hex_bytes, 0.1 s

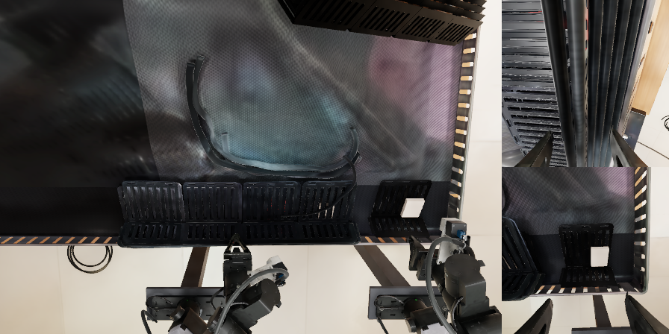R 406 903 -334, 1 93 37, 100 0 -1, 70. L -21 1003 -380, -4 84 54, -2 54 -84, 52. Camera 1126, 1 98 -18, 100 -1 0

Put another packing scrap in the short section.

80080080080080080039B8008008008008008006A9
